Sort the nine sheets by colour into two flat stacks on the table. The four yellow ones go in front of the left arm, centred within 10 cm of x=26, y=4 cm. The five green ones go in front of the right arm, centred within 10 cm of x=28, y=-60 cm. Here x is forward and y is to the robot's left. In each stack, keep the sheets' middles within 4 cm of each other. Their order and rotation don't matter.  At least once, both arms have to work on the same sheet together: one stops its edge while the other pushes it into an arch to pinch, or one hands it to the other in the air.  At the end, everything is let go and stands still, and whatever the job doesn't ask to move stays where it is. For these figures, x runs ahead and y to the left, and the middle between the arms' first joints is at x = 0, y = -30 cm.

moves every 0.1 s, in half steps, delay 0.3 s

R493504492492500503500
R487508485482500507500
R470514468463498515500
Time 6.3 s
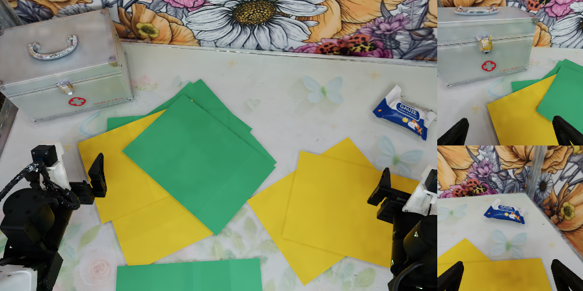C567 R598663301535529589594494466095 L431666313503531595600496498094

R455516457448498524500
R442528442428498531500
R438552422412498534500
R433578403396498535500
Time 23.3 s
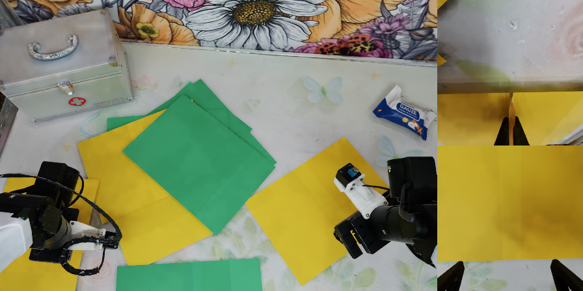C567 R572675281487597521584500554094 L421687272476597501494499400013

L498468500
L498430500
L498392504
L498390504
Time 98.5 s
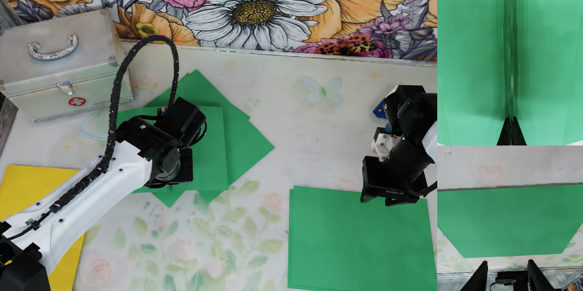C567 R578668289497597475598499482045 L478678304495598519600504503002

R348452507506612502505 L581468400507616489498
R360458504510596501505 L581472398505606490498
R370466501510582503500 L581472396505594490498
R404478499510558503500 L568472413505566490498
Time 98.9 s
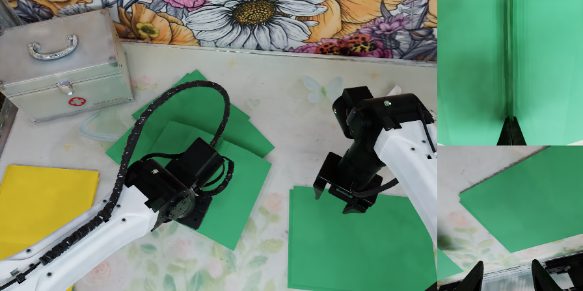C567 R555667288489596476583496444054 L489676286506598517588503453002

R433488495506538504500 L555472432503544490498
R466492498504524504500 L534474466503522490498
R484490503506516504500 L519476487503510490498
R490486505506510504500 L510476499503504490498
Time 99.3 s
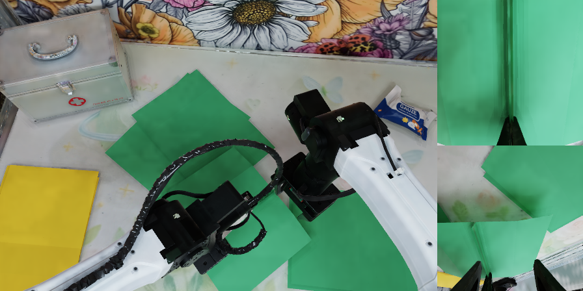C567 R536664286483597483560496420057 L499675270514598512559502420002

R492486505506506504500 L508476499503504490498
R492484505508502503500 L508474501503504490498
R492484503508502503500 L508474501503504490498
R494484502506500504500 L508476501503502492498
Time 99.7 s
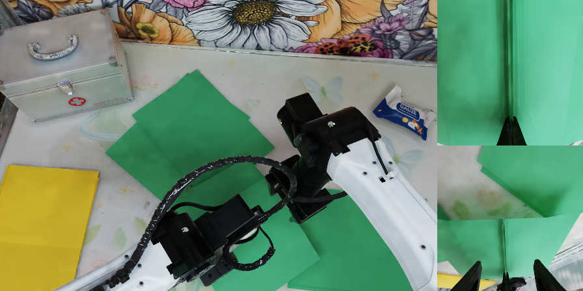C567 R534665286482597483554496416057 L502675266515598511555502416002

R496490500 L506486502502502494498
R496496500 L504496502
hold
hold
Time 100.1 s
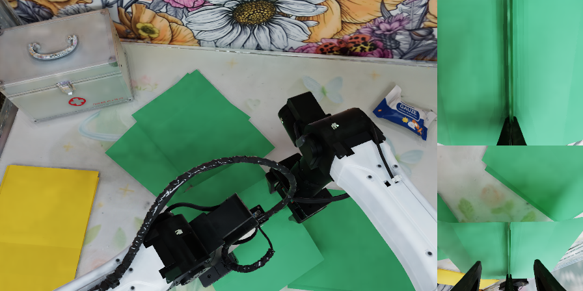C567 R533663286480597486553499415057 L503672266518597513554501416002

hold
hold
R494514496
R487526493
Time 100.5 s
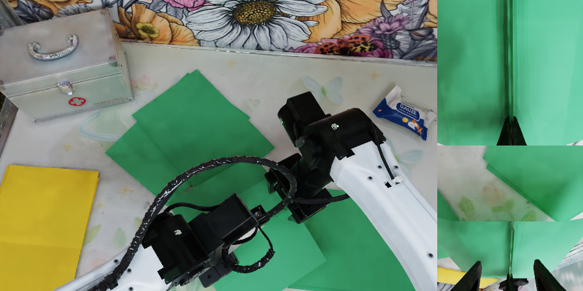C567 R533663286480597486553499415057 L503672266519597512553500415002

R483544489
R483554489
R490546497
R494536504
R497520508504502502493
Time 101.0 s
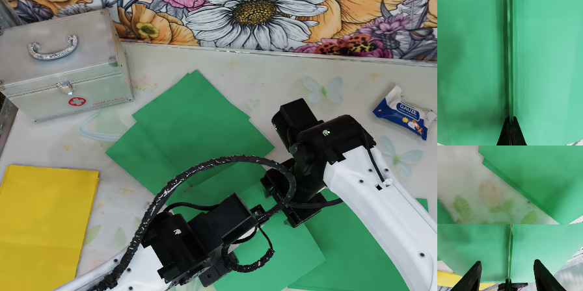C567 R531667284480597485554498416057 L503672266519597512553500415002

R498512506502502500493
R500508502500502500477
R502508500500502500481
R502508498500502500472
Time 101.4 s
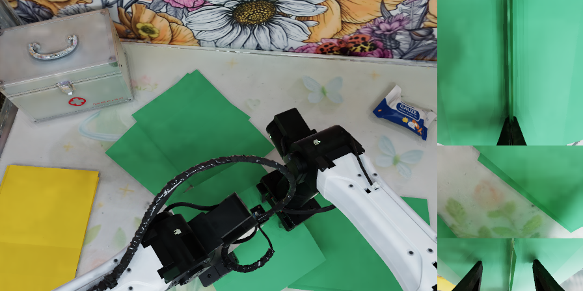C567 R530672284480597486554499416053 L503672266519597512553500415002

R502510498500500498482
R502508500500500498477
R502506502502500500486 L504500500
R502504502 L506500500
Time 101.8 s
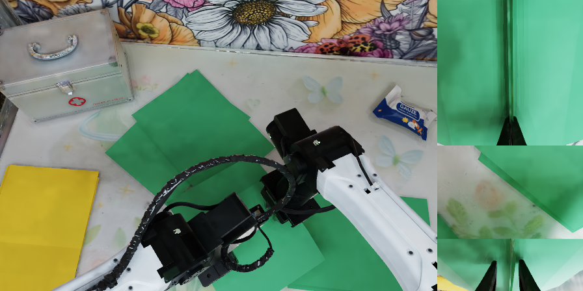C567 R530672284479597486553499415020 L502672266519597512553500415002

R502504502 L506500500
R502502504 L506498502
R502502504 L506498502
R502502502 L506498502
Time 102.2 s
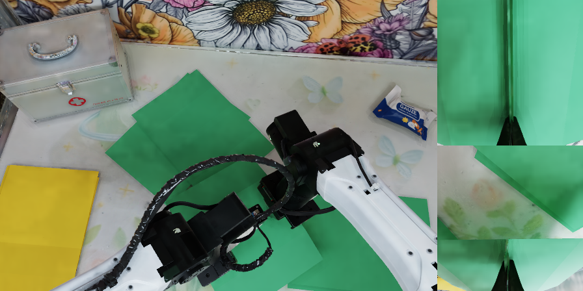C567 R529672284479597486553499415003 L502672267518598512553501416002

L506498502
L506498502
L506498502
L506498502
L504498502
L504498502
L504498502
L504498502
L504498502500500498519
L504498502500500498519
L502498500500500500533
R498498496 L485502493499500508520
R498498494 L467494484497498510516
R498498494 L452484475497498510506
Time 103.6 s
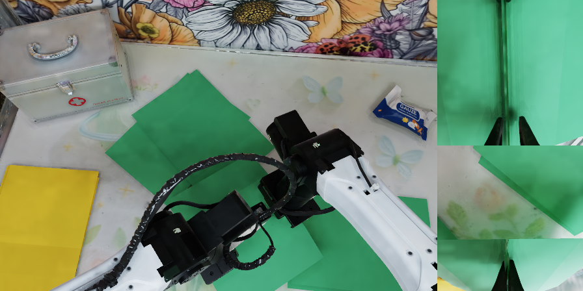C567 R530673285480597488553501415003 L505672268523596513553499415024

R516498497496490500499 L416468470497494510513
R532498500496478500499 L385458466497490510510
R575498507496450500499 L348468483491478517507
R611498514498428500499 L330484500487470521500
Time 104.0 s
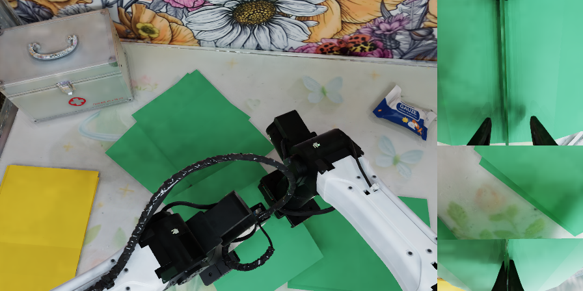C567 R530673285480597488553501415003 L503670267523596513553499415046

R642500520500408498499 L316506513484466523500
R656504517500394496499 L312518513480466526500
R655506513498388496499 L316518513478466524500
R657508513498386498499 L322514513477468520500
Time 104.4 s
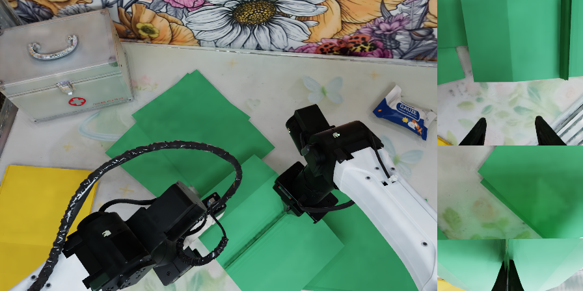C567 R541672286482597485570501428003 L484663268520597516564499424055

R643524512496406498499 L326514508475470518500
R631540511496424498499 L330512506475470516500
R595560507496448498499 L342510505473474514500
R565574507496466500499 L352508511475478512500
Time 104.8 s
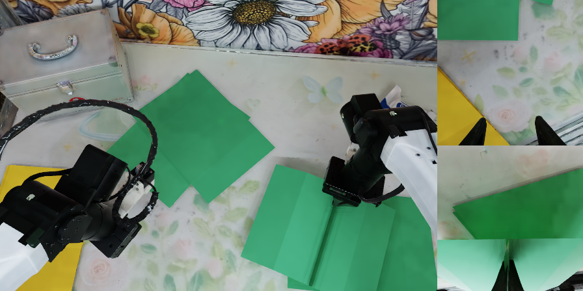C567 R565673290492598481594501467003 L455664276509599513582501442055

R534568504498480500499 L388508504479486510500
R516556505498488502499 L417506494480494507500
R507532508500492502520 L457506483482502507500
R505518508502496502520 L480504479484506505500
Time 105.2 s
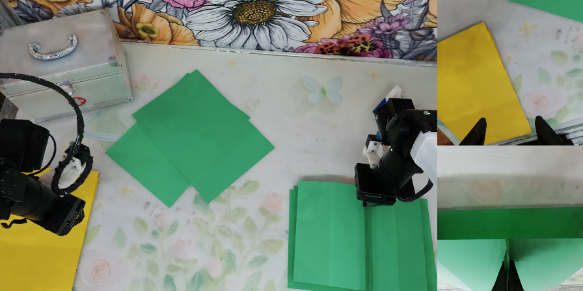C567 R581681291498597478599500488003 L429664282503600507592500461055

R504514504500496500533 L490506475486506505500
R504512500498498500519 L492506474486504503500
R504512498496498500510 L492506476488502503500
R504510498 L492506476488502503500
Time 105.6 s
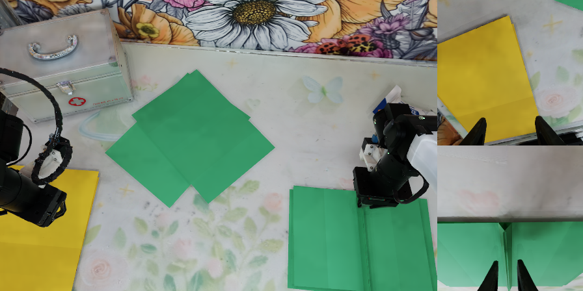C567 R582685292498598479600500492025 L423664284501600505593501463055

R502510498 L493506480490500503500
R502508498 L495504484492500503500
L497504490494500502500
L498502494
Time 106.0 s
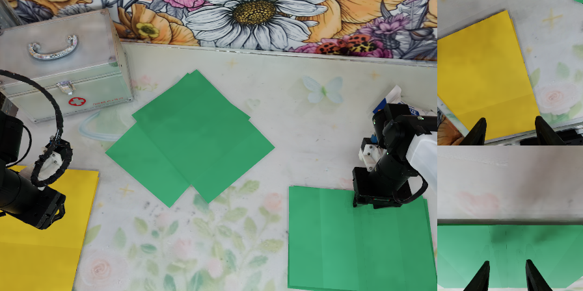C567 R582685292499598478600500493039 L422664283500600503592501461055

hold
hold
hold
hold
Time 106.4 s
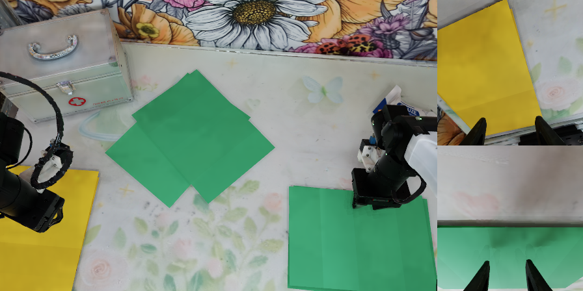C567 R582686291499597477600500494039 L422665281499600500592501461055

R500480500 L515504513502502498500
R500464500 L530506526504506498500
R500424500 L566512555508514495509
R500390500 L598512583514520493509
R500388494 L624514605519524491513
R499400486 L633518615521522486508
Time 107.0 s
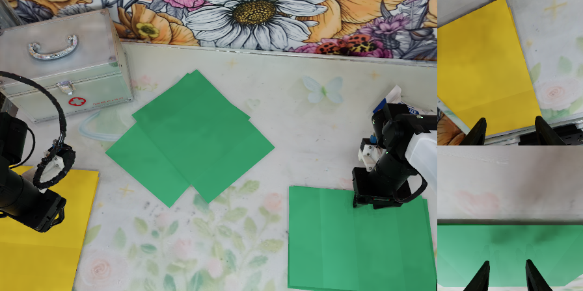C567 R582684292499597477600500494039 L423666281499600498591500459057

R498432476 L637518619521522484512
R498454478 L639518620521522484508
R499466484 L643516618521522482511
R499468490 L644516614519524481507
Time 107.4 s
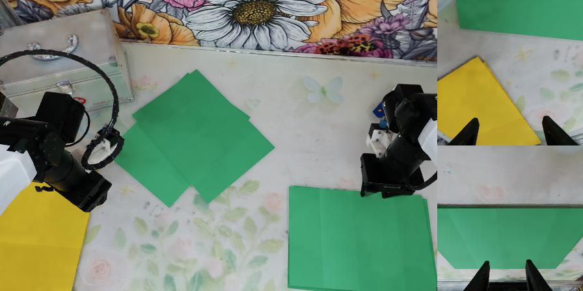C567 R582673294499598478600500494039 L441670296501600503583500445073

R500472496 L638516608517522481510
R500480502506500500500 L634516603515522483507
R500492502 L606512577511518485506
L582508552507514487500
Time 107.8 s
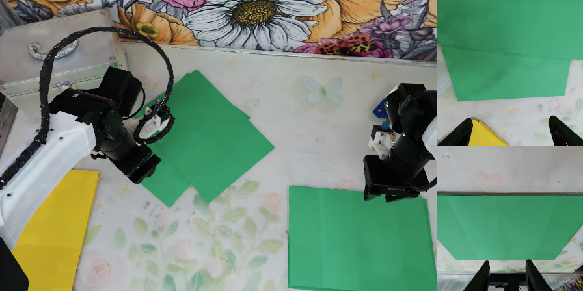C567 R582669291498597475600500494039 L462674314508599510575501433087

R500506502 L548502521501510492500
R500506502 L529498508502506494500
R500506502 L518498499500504494500
R500506502 L516500497500504494500
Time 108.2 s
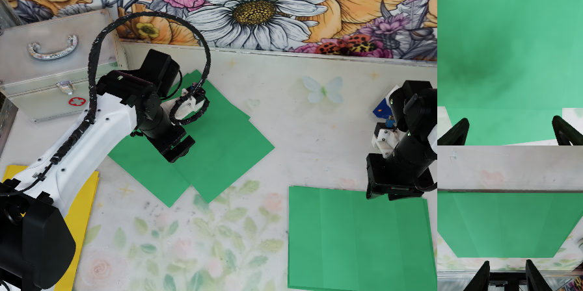C567 R582667291499597477600500494039 L477676327514598515569502427093

R500506502 L516500497
R500504502 L516500499
R500504502 L514500499
R500504502 L512500499
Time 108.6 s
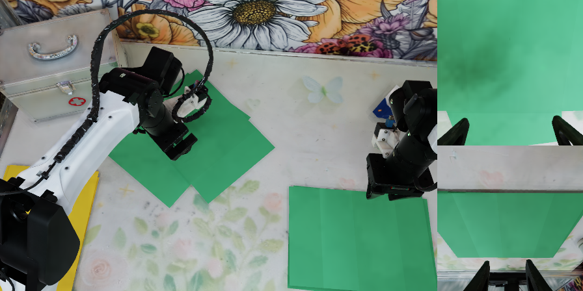C567 R582667291499597477600500494039 L478676328515598515568501427093

R500504500 L508500501
R500504500 L506500502
R500504500 L502500504
R500504498
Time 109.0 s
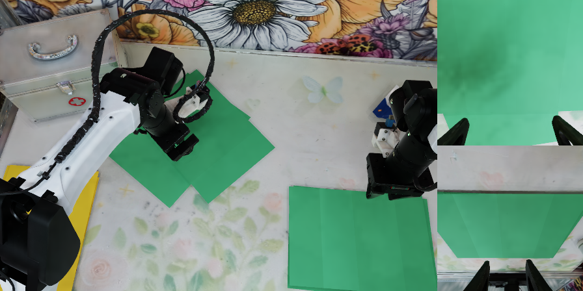C567 R582667292499597478600500494039 L479676327517597515567500426093

R500504498
R500504498
hold
L500518502
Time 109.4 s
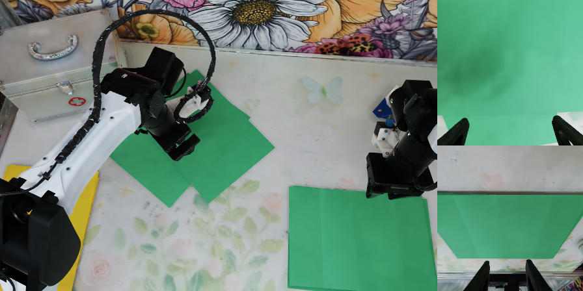C567 R582667292499598478600500494039 L480676327517597515567500426093

L500536504500498502500
L502566506498496502500
L502592504498494502500
L500586500496494502500
L498566500498494502500
L498536504
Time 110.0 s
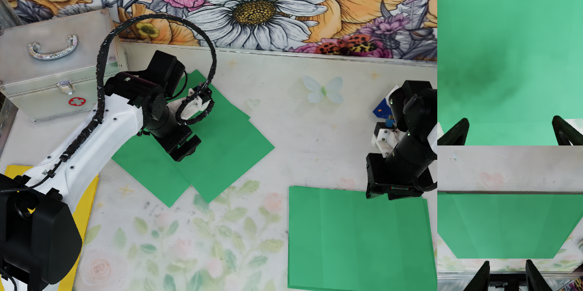C567 R582667292499598478600500494039 L480681328518597516567500426093

L496520502500494502500
L494516496498494502500
L491516491496494504500
L491516491494496504500
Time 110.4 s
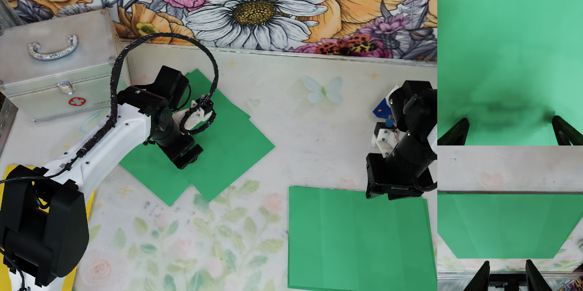C567 R582667292499597478600500494039 L480691328517597515567499426093

L491516489494496504500
L491516489494496504492
L491516489494496504492
L491516487494496504489
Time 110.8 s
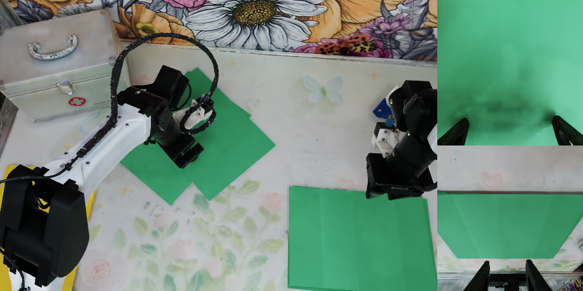C567 R582667292499597478600500494039 L481691329518597516567500426093

L491516487494496504494
L493516484492498505489
L493516484492498505492
L493516482492498505487
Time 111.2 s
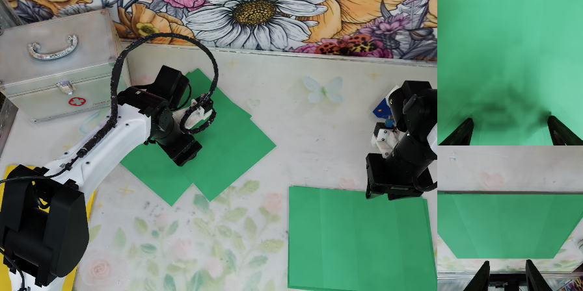C567 R582667292499597478600500494039 L480691329517597516568500427082

L493516484492500505491
L493516484492500505484
L493516484492500505489
L493516484492500505482
